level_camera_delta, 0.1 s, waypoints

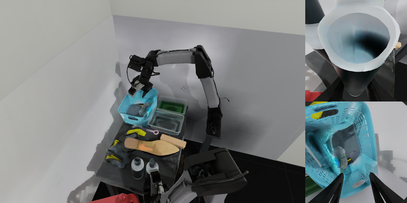R -78 687 798, -31 95 4, -80 -28 52, 62. L -1 771 328, -23 31 92, 97 3 23, 47. Camera 821, 0 69 73, 100 0 0

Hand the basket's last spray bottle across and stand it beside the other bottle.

R530522506499504472501 L526500506509499486458
